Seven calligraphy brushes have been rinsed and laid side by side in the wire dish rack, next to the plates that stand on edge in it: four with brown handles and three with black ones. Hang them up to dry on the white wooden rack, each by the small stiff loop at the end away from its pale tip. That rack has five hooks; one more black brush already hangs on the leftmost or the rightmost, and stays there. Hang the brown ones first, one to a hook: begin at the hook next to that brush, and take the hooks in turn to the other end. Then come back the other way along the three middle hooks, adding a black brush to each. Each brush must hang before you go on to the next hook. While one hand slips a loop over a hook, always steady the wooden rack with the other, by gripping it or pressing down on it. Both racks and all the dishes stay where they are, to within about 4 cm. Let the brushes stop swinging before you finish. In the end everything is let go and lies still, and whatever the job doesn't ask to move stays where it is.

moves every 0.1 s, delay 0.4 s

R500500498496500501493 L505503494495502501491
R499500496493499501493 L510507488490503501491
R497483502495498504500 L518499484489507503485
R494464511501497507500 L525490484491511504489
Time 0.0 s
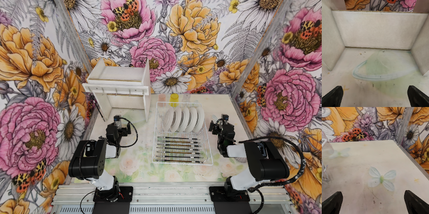C549 R597692381520529593598495481093 L434694381500531595600500500093

R495461514504497507500 L522490487493510504494
R494461517505497510500 L521491491494510504490
R492465518505496512500 L521490494495511504490
R490459523507495514500 L523483497497512504494
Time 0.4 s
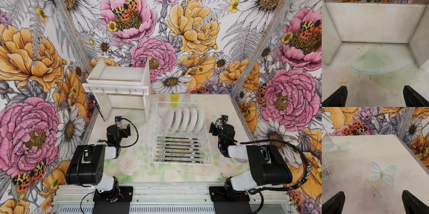C549 R596692380518536592598494483087 L437695378503538592600501497078

R491460519507496512500 L519480499500510503500
R489459520508495513500 L522478499500511503490
R486459521507494515500 L525479497499513503490
R485457523508493515500 L526477497499513503494
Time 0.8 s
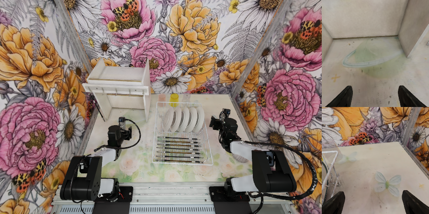C549 R594682385512533594599502486087 L443694374509546588599504487066

R482457525507492518500 L529475497499515504489
R478462524505490519500 L532476495498517504490
R483474518503492516500 L526480496499514503494
R480474516502490517500 L528480494499515504490
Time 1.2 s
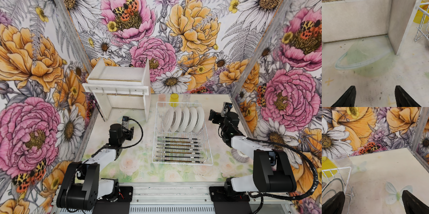C549 R590672391504528596599514492087 L449691372517549586597507477056

R476472515500488519500 L531480492498517504490
R471467517500486521500 L538476491497519505484
R468464515500485522500 L539473491498520505489
R467469510498484522500 L539476490497520506485
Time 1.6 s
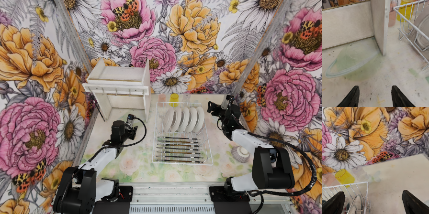C549 R585662397492523597596529501087 L457687370526552581593509464045

R467473507496483522500 L538481488496521506490
R466475505494482521500 L538485488495521506494
R465474503494482521500 L538489487494521507500
R464475501493482520500 L538492487493520507500
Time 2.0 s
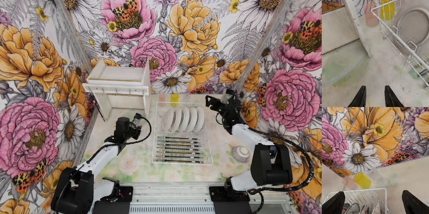C549 R578654402477520595588546512087 L467683368537557573585512448025

R464477498492481519500 L538492487494520507500
R465478497492481519500 L538492487494520507500
R466480495491481518500 L538493486494520507500
R466481493490481518500 L538494486494520507500
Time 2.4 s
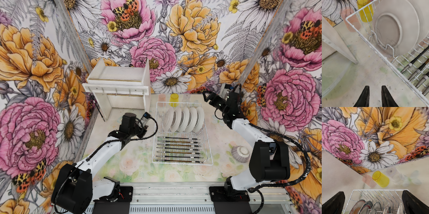C549 R570648404459518590574563522087 L479679365546563562572515432018

R466481492489480517500 L537495486494520508500
R467482491489480516500 L536497486493520508500
R468483490488480515500 L535498486493520508500
R468485488487480515500 L535500485493520508500
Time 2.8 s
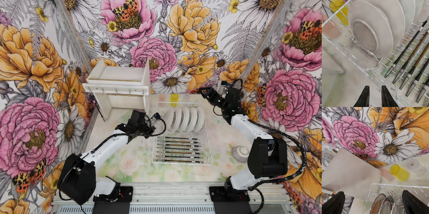C549 R561643404442515580558577527087 L491679362551571549556516419018

R469486487487480514500 L534501484493520508500
R470487486486480514500 L534502484492519508500
R471487485486480513500 L534502484492518509500
R471487485486480512500 L533503486493517509500
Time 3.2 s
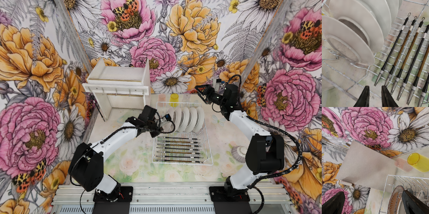C549 R552639402427513567540588527087 L502679359552578535538515409018

R471487484487480511500 L531504486493516508500
R471488485487481511500 L526505488494513508500
R472488486488482510500 L523505490494511507500
R474489488490484509500 L520504491495509507500
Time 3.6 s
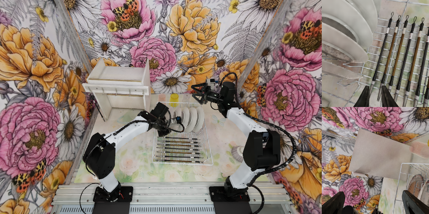C549 R544638399414510551523595520087 L514681357550584521519512403018

R477488490493486508500 L517503493496507506500
R480488492495488506500 L514503493497505506500
R482488494497490505500 L511503495497504506500
R484489495498492504500 L509503496498503505500
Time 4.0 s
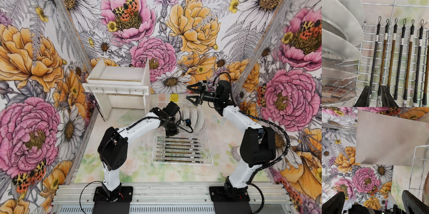C549 R535637395406507534511599508087 L524683355546588511506509401018

R485490496499493504500 L508503496498503505500
R487491498499495503500 L505503496498502505500
R488492500500496502500 L506502496498502504500
R489491500501497502500 L505501497499502504500
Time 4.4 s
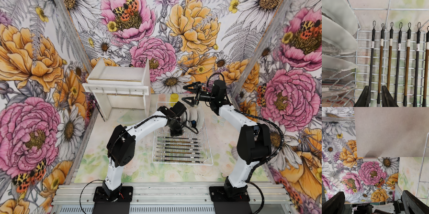C549 R529637393403504523504600501087 L530685355542590507500508400018

R490491501501497502500 L504501496499502504500
R490492501501497502500 L504502496499501505500
R490493502501498501500 L504502496498501505500
R490493502 L505503497498501504500
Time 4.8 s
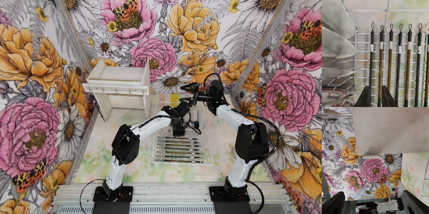C549 R526637392402502519502600497087 L533687355540592506498507400018

R490493502503498501500 L505502498499501503500
R493494502 L502501497499500503500
R495495503 L500499497
R497494503 L499498497
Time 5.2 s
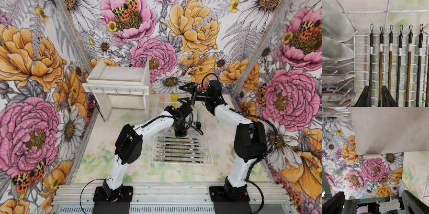C549 R523637391401502517501600496087 L535688355537593505497507400018

R497493503 L499498497
R497493503 L499498497
R497493503 L499498497
R498494502 L499498498
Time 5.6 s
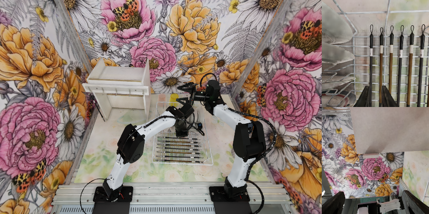C549 R522637391401502515501600496087 L536689355536593506496508400018

R499496501 L499500498
L499501498
hold
hold
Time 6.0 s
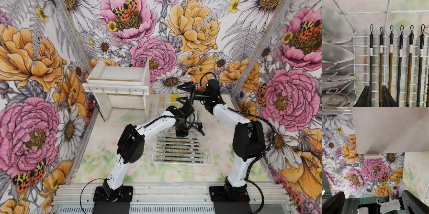C549 R521636392401501515501600498087 L536688355535593505496507400018

hold
hold
hold
L505508502501500501500
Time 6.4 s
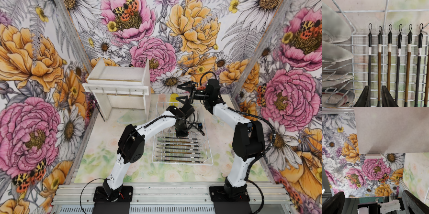C549 R521635392401500515500600499087 L536688354534594505496506400018

L509516502502500503500
L512524501502500504500
L512527500502500505500
L511523502502500504500
L509519504503499503500
L508514505503499502500
L507512504503499501500
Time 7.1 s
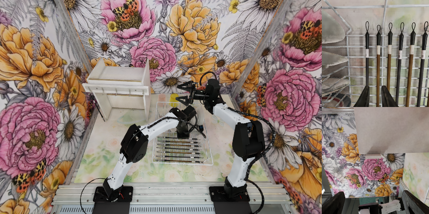C549 R521635392401501515500600499087 L538694353530595504495505400018

L507511504502500501500
L507510504
L506509504
L505508503502500500500
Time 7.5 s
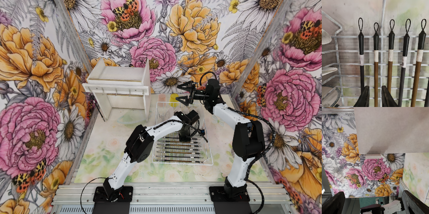C549 R521635392401501515500600499087 L539701352525597504495505400018

L506507503
L505508503501500501500
L505508503
L504507503
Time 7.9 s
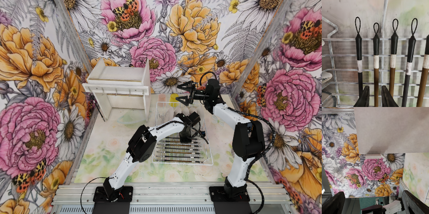C549 R521635392401501515500600499087 L541705352523597504495506400018

L503507502501500501500
L503507501
L502506500501500501500
L499504499500500502500
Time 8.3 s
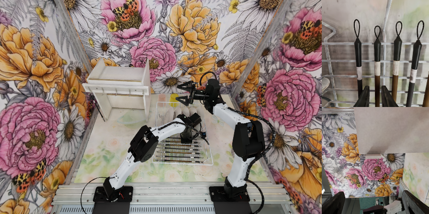C549 R521635392401501515500600499087 L542708353522597504494506400018

L499502500
L499501501
L498501500
L498501500
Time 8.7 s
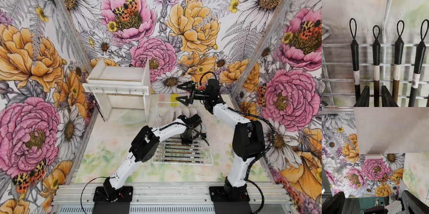C549 R521635392401501515500600499087 L542709352521598504494506400018

L498501499
L498501499
hold
hold
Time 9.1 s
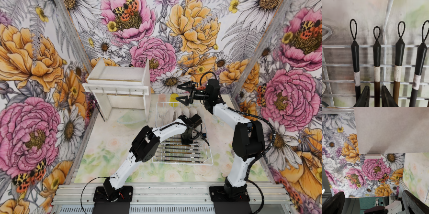C549 R521635392401501515500600499087 L543710353521598505494506400018

hold
L499501500500500500482
L499501500500500500482
L499501500500500500494
L500501500500500500495
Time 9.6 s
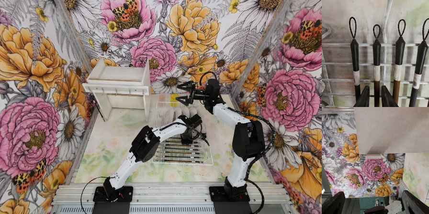C549 R521635392401501515500600499087 L542710353520598505494506400018

L500501500500500500495
L502492500501500498495
L504483501502500497495
L505468502505500494495
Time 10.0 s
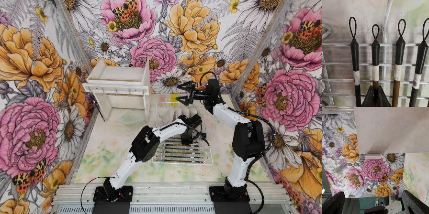C549 R521635392401501515500600499087 L542710353520598505494506400006

L507454503507499491495
L507446504508499489495
L505435504510498486495
L502433504511497485495
L500434504512496485495
L502447505510496488495
L501448508511494487495
L499448509512491486495
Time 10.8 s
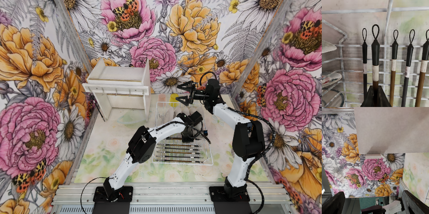C549 R521635392401501515500600499087 L543699353527596510496511401006

L498447509513490485495
L497438512516488482495
L497433515518486480495
L498445513515488483495
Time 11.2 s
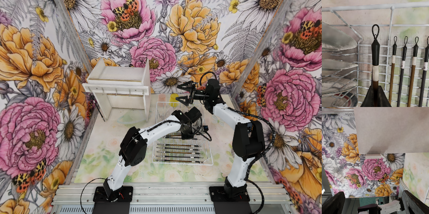C549 R521635392401501515500600499087 L542687353534592518502519402006

L494446514516487482495
L488448515516485481495
L478449515517484480495
L474443517519484478495
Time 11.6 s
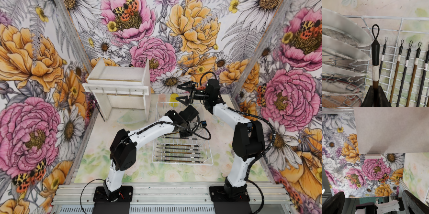C549 R521635392401501515500600498087 L539675355541586532514529405006

L470445518520485477495
L466449521519485477495
L463455521518485479495
L462458520518486480495
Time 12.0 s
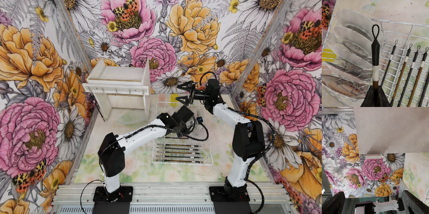C549 R521635392401501515500600498087 L534668356544577545529536411006

L462460518517488480495
L460462517517489480495
L460462516517489480495
L460463514517490481495
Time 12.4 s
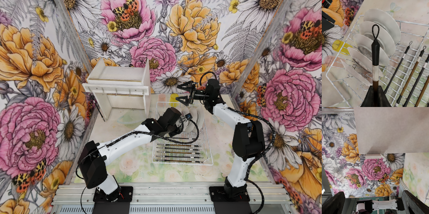C549 R521635392401501515500600498087 L521662358546565560545541421006

L461464513517492481495
L461465513517492482495
L462466512517493482495
L463467510517494483495
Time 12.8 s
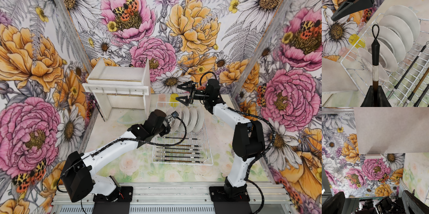C549 R521635392401501515500600498087 L507660361545555571559542430006

L463467509518495483495
L462467508518495483495
L463467507518496483495
L463466507519496484495
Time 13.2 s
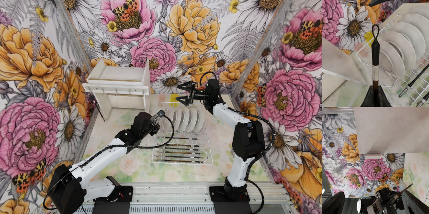C549 R521635392401501515500600498087 L492659365541544580570541441006

L464466506519497484495
L464466505520497485495
L464466505520498485495
L464465504521498486495
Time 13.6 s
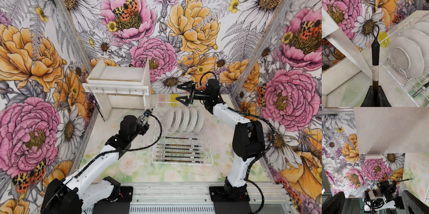C549 R521635392401501515500600498087 L477658367537534586579537452006

R490500501499501500500 L464464503521498487495
R480501502499502500500 L465463502522498488495
R467501502 L465463501523498489495
R460503504 L465464501523498490495
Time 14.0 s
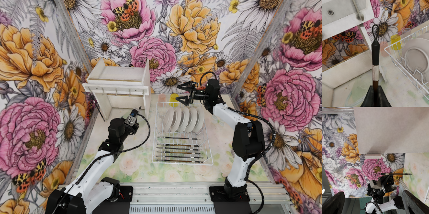C549 R521635392401501515500600498087 L463658370532523592587530462006

R459505507498503499500 L465467501522498491495
R460507510497504499500 L464468501522498492495
R462506511498504499500 L464469500522498493495
R463506511499504499500 L464469500522498493495
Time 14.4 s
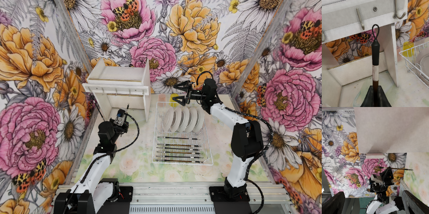C549 R514634391401500513500600499087 L448657372525510596593523473006

R467506510499504499500 L467471500521497494495
R470505510499504499500 L470472500520497495495
R475504509500503499500 L474474500518497496495
R477504509500503499500 L476476500516497497495
